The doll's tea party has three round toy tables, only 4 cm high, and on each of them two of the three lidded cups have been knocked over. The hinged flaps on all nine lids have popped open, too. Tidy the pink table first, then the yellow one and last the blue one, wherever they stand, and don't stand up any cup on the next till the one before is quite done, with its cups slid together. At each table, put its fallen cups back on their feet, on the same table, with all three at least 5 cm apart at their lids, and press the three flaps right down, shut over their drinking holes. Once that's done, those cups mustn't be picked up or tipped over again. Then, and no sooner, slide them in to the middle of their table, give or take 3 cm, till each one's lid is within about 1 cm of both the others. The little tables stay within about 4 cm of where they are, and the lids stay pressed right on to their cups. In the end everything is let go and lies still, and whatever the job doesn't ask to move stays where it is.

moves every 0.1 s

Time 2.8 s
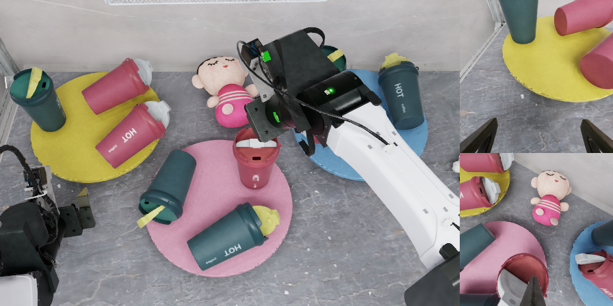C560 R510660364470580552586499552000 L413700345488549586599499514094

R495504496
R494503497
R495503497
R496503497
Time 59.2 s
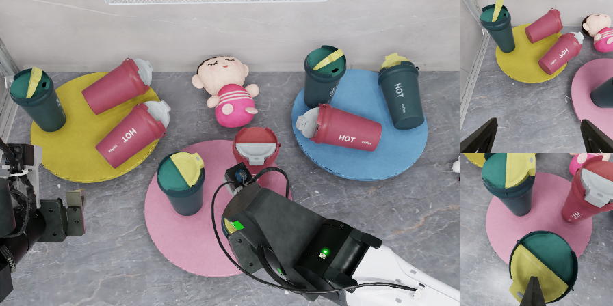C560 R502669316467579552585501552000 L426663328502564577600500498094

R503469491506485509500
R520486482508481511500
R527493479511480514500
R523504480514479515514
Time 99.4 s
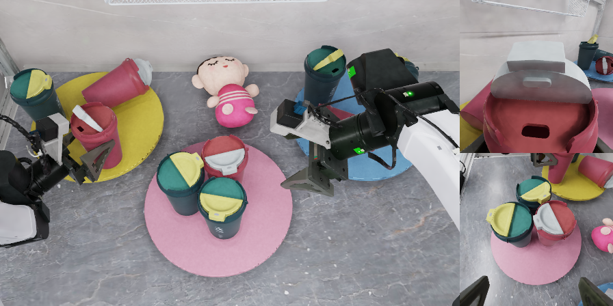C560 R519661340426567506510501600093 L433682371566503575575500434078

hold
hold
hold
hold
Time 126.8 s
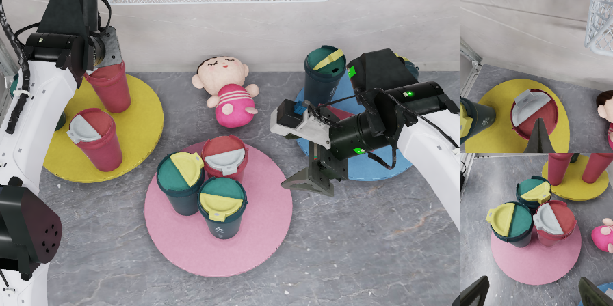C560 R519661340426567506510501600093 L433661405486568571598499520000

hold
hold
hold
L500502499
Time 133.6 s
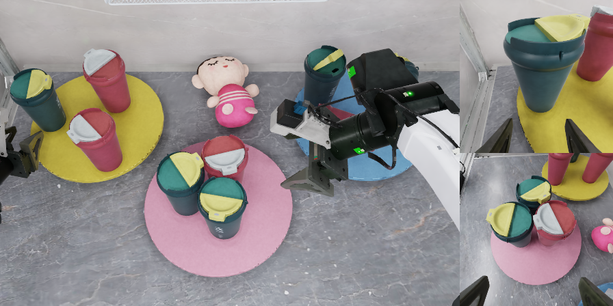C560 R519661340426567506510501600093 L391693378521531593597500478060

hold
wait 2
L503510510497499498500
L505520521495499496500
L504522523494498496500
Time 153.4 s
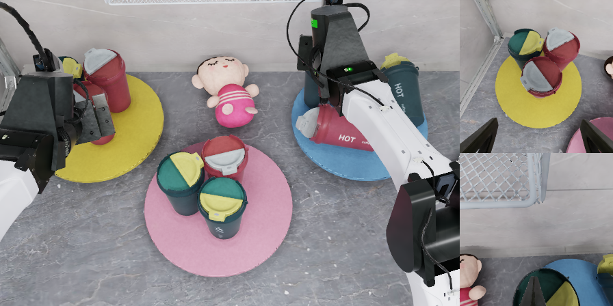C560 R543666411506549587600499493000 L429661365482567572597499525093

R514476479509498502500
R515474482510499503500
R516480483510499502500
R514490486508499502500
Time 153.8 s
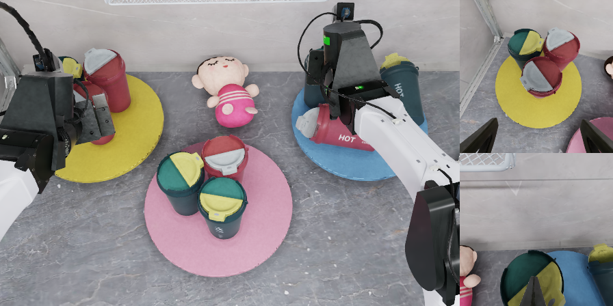C560 R547667405506548588600500493000 L429661365482567572597499525093

R511497487506499501500
R506498490505499502500
R503496491505499502500
R502495492504499501500
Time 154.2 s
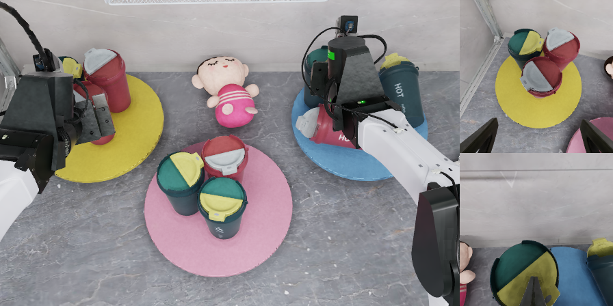C560 R549671403506545589600500493000 L429661365482567572597499525093

R502498491
R502503489499499500500
R503508486495499499500
R502490488494498499500
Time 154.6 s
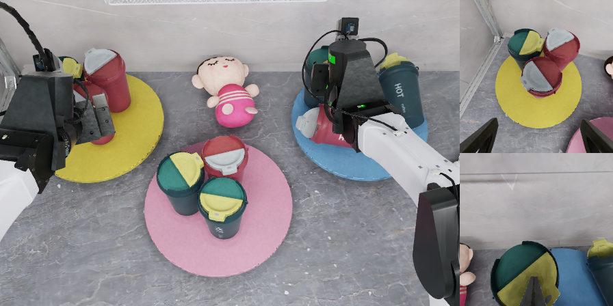C560 R549671403506544590600501493000 L429661365482567572597499525093

R501473490494498499500
R511470483489497498500
R521469477486497497500
R532484474480497496500
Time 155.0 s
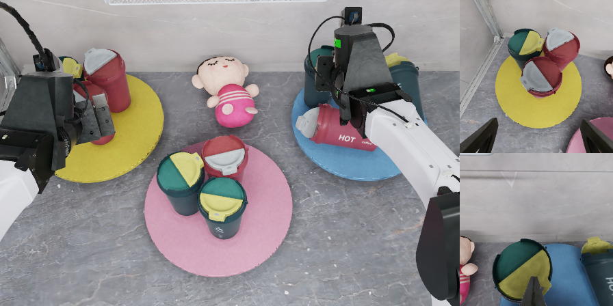C560 R551666401505554584600498495000 L429661365482567572597499525093

R539497474476497495500
R538507475475496496514
R535519475474494496512
R534532478474493496540
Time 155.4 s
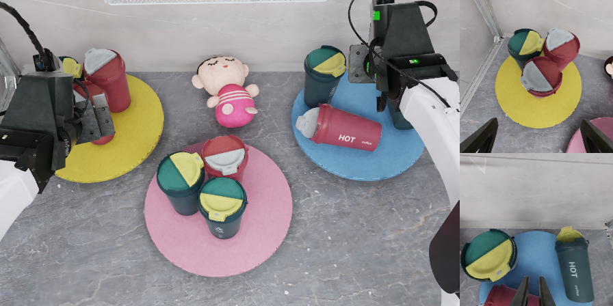C560 R565663397507567574600493496019 L429661365482567572597499525093

R535541480474493496532
R530537482478494497519
R530532486482494498535
R530527491486494499533
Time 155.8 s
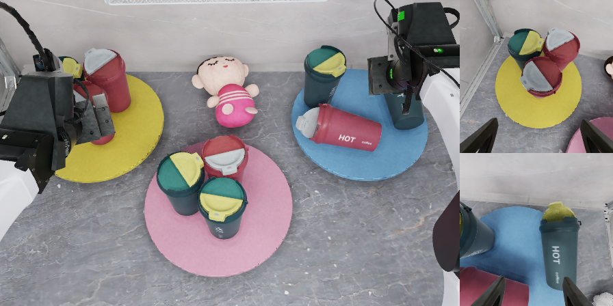C560 R576673394508580559599490501068 L429661365482567572597499525093

R527523494489495500517
R528522498491497500517
R525520499493499500516
R520516501495499501509
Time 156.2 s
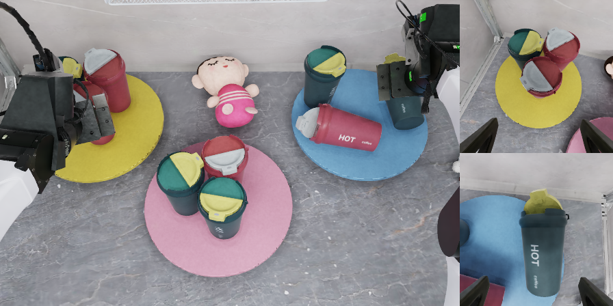C560 R586680395509584553599489502092 L429661365482567572597499525093

R516513500496500501500
R511509499497500501500
R506509501
R502509502
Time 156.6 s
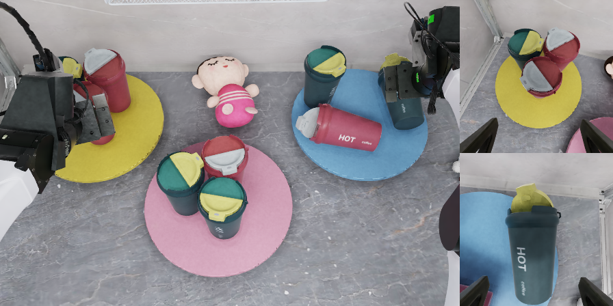C560 R590683396510585551599488501093 L429661365482567572597499525093

R500510503
R500511502
R500510502
R500509503
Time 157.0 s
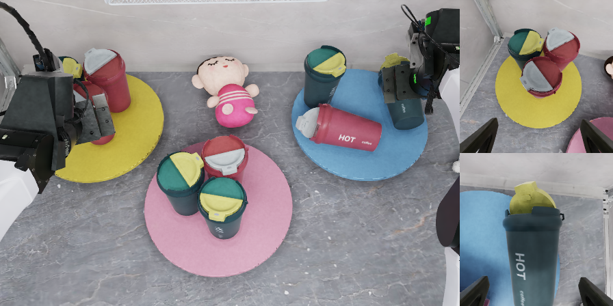C560 R590686398509586550599488501093 L429661365482567572597499525093

R500507503
R500505502
R500502501
hold
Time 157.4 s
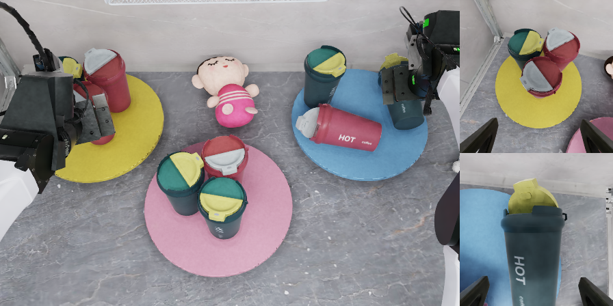C560 R590687398509586549599489501093 L429661365482567572597499525093

hold
hold
hold
hold
hold
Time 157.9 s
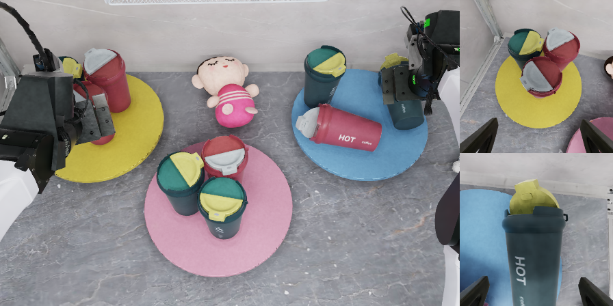C560 R590687398508586550599489502093 L429661365482567572597499525093

hold
hold
hold
R500511506500498500500
R501521513501497500500
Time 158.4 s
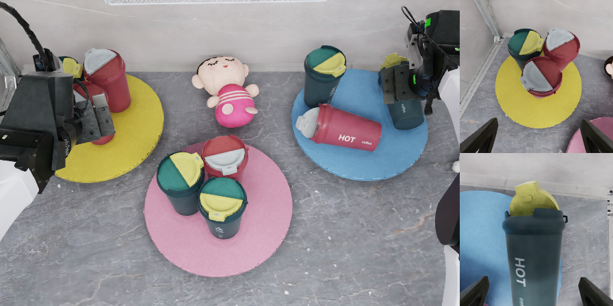C560 R590688399508586551599490503093 L429661365482567572597499525093

R502531517
R503536518499498500500
R502530517
R501521517
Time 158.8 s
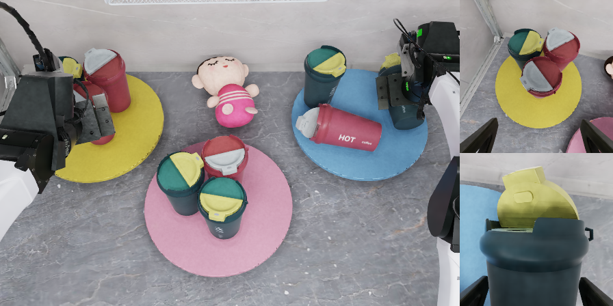C560 R591700404507587549599490505093 L429661365482567572597499525093

R500509510
R500502505
R500499502
R500498502
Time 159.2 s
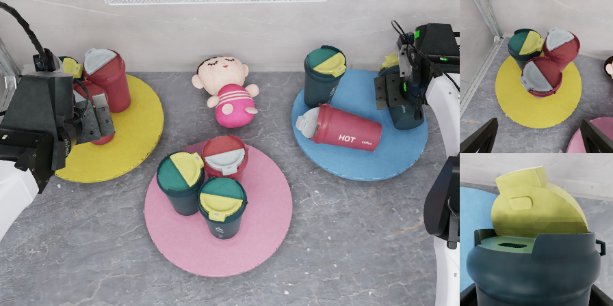C560 R591701406506586550599490505093 L429661365482567572597499525093

R500498501
hold
hold
hold
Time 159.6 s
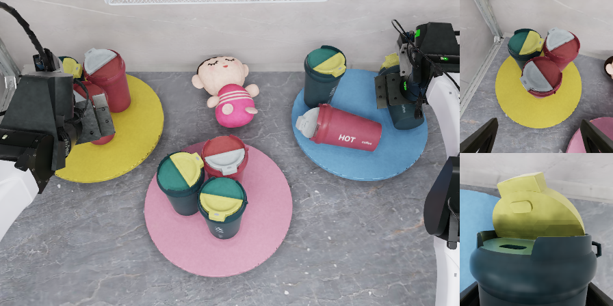C560 R591701406506586550599490505093 L429661365482567572597499525093

R500501500500501500460
R500501500500501500460
R499501500500500500477
R500501500500500500477
R500501500500500500477
R498478497501502503490
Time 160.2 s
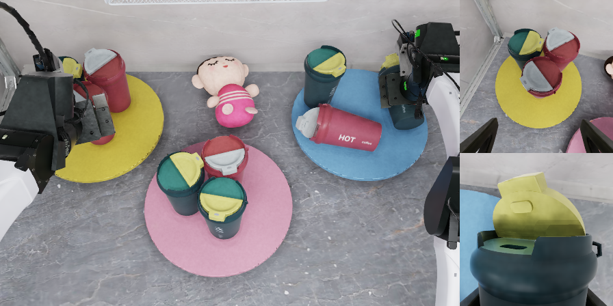C560 R591701406506586550599490505077 L429661365482567572597499525093

R497456494502504506490
R499443486503508513490
R503436481505512518490
R507450471504517521490
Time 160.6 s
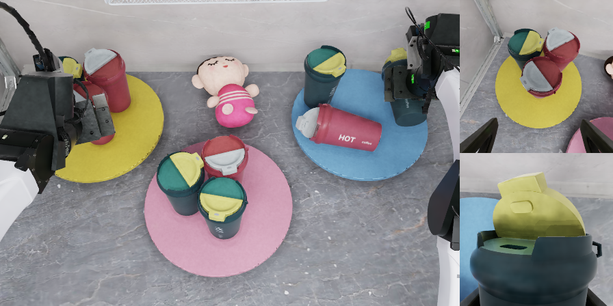C560 R591694402501587549600500498077 L429661365482567572597499525093

R508454467504520522490
R502469479506518517490
R496479496510513512490
R492490506510509508490
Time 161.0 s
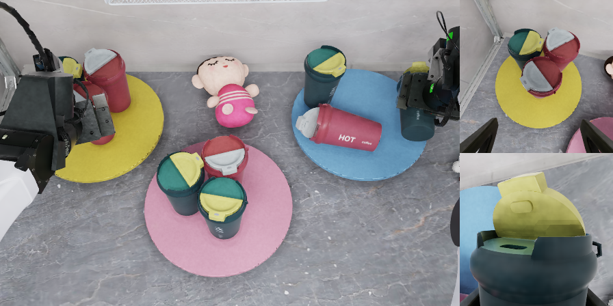C560 R595695393496589546597514480077 L429661365482567572597499525093

R492493507509507506490
R493487508509506505490
R493482509510505504490
R493477509510503503490
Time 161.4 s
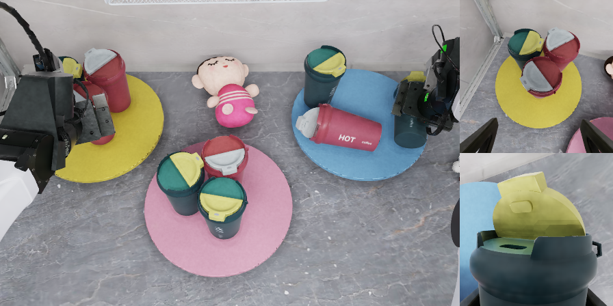C560 R594700393495588547595518475077 L429661365482567572597499525093

R493480506508502502490
R493483504506501501490
R493485502505500501490
R493488501505500500490
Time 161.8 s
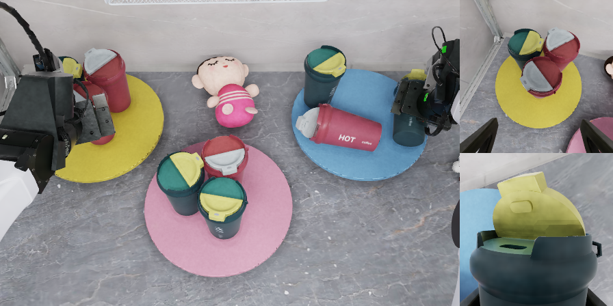C560 R594700394496586550595520474077 L429661365482567572597499525093

R493490500504499500490
R493490499503499500490
R493489499
R493489498
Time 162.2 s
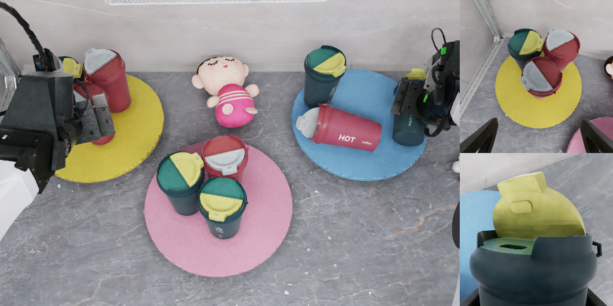C560 R594700395496586551595520475077 L429661365482567572597499525093

R493489498
R493489498
R493489498
R493490498
R493490498
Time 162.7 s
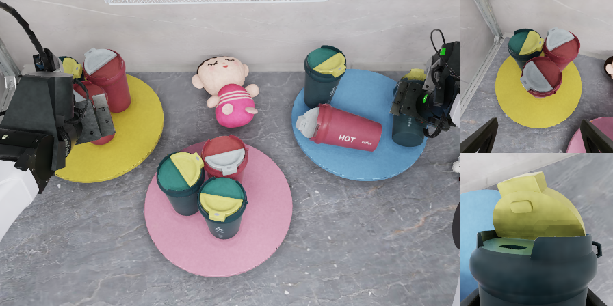C560 R594700394496585552595520475077 L429661365482567572597499525093

R494490499
R498490500
R502490501
R504491502
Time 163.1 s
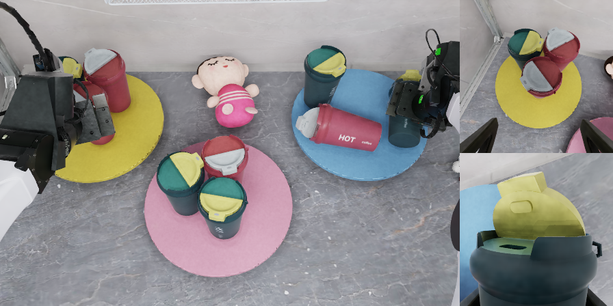C560 R592700394495586551595520476077 L429661365482567572597499525093

R504492503
R503494503
R502496503
R501497503
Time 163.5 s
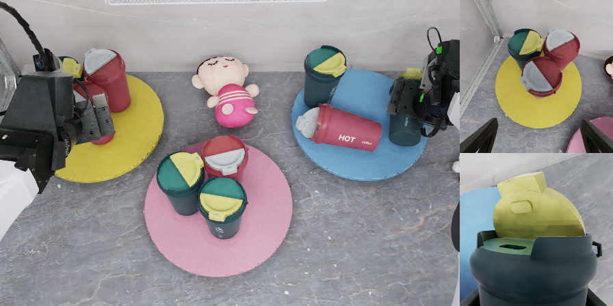C560 R592699394495585552595520476077 L429661365482567572597499525093

R501497503
R501498502
R501498502
R501498502
R501498502
R501498502
R501498502
R501498502
R501498502
R501505502
R501511503
R501513501
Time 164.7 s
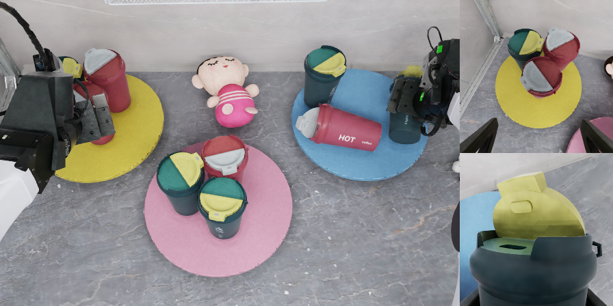C560 R592698395495584554595520477077 L429661365482567572597499525093

R500516498
R500517496
R500518494497501501490
R500516494497501501490
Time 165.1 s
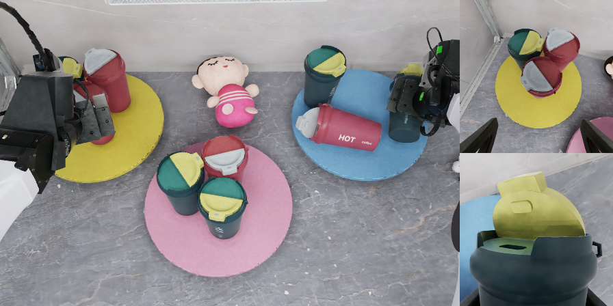C560 R592698396495583555595521477077 L429661365482567572597499525093

R500516494496500501490
R500514494496500500490
R500513494496500500490
R500513495497500500517
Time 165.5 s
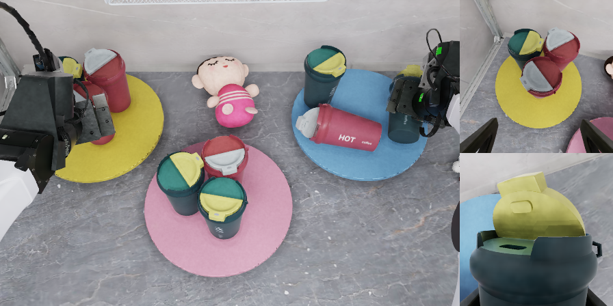C560 R592699396495583555595521477077 L429661365482567572597499525093

R500513495497500500517
R500511496497500500515
R500510495497500500500
R500510495497500500500
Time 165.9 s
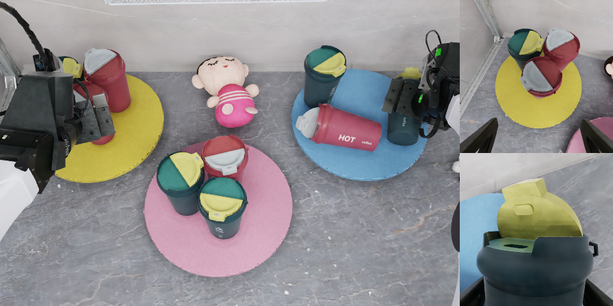C560 R592700395495583555595521477093 L429661365482567572597499525093

R500509495497500500500
R502487487499496496500
R505464479501493492500
R503454474503487487500
